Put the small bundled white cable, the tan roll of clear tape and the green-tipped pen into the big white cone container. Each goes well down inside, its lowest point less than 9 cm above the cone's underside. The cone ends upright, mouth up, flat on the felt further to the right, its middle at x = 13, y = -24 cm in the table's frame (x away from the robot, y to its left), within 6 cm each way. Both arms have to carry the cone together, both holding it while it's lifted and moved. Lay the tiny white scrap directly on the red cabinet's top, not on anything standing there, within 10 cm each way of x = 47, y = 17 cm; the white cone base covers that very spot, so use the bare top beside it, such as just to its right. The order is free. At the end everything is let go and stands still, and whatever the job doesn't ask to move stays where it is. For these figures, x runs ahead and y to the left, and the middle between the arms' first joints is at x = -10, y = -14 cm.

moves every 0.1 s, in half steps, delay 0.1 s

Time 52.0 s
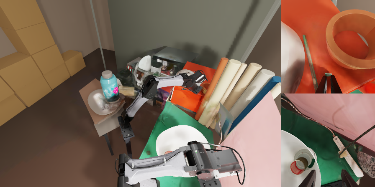C544 R568660285545589504507501400045 L609677440559568543557502418009

L509486490502504492492
L506488491502504494492
L502482494
L499482498
L496482499
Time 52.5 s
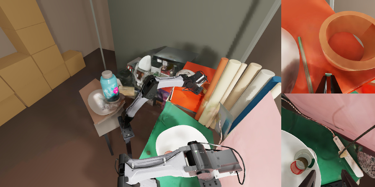C544 R568660285545589504507501400045 L611678439562567542555501417009

L496484501
L496484501
L496484501
L498484501
L498488501
L499496502
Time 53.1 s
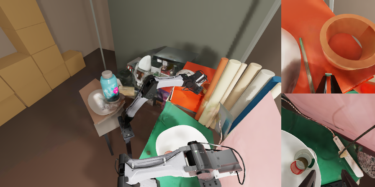C544 R568660285545589504507501400045 L610676439562566542555501417009

hold
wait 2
L500500500500498500517
L500500500500498500517
L500500500500500500513
hold
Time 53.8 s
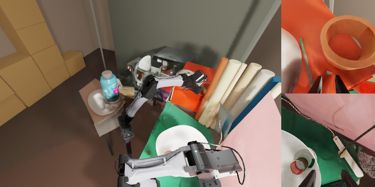C544 R568660285545589504507501400045 L610676439562566542555501417025

hold
hold
L500480500
L500458500
L498442501500496500500
L495448505499492504500
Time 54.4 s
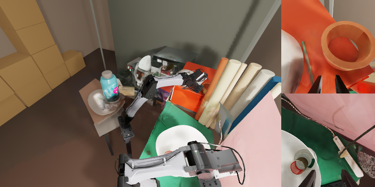C544 R568660285545589504507501400045 L611667439566562543555499417025

L485496509497484512500
L480544515495476519500
L471588524492462525500
L467596531492452525500
L471584532493450519500
